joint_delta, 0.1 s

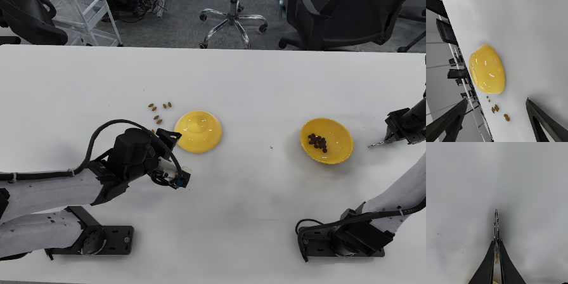R joints -37 117 77 -52 0 37, 293 -527 18, 0 1 -100, -96 -29 0, 6. L joints -38 72 13 20 0 90, 242 125 51, 62 -47 -63, -50 39 -77, 91. Camera -81 2 715, 46 1 -89, 1 -100 -1

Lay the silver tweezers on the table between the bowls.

R500473495502500500495 L500500500500500500501
